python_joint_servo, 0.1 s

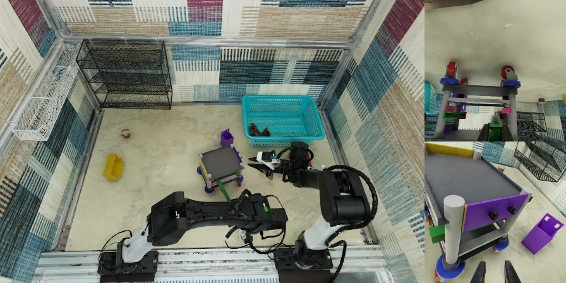R joints 1 94 35 24 -65 -50, 334 -145 117, 33 91 -25, 93 -25 28, 18. L joints -82 123 105 -83 -41 70, 163 -52 125, 62 25 -75, -39 92 -1, 11. Camera -168 33 982, 57 -3 -82, -2 -100 1
right.servo_j([0.021, 1.646, 0.618, 0.414, -1.133, -0.878])
right.gripper.move(0.018)
left.servo_j([-1.435, 2.154, 1.831, -1.456, -0.717, 1.223])
left.gripper.move(0.011)

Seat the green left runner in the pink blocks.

right.servo_j([0.024, 1.757, 0.617, 0.663, -1.220, -1.023])
left.servo_j([-1.432, 2.151, 1.831, -1.465, -0.714, 1.226])
left.gripper.move(0.000)
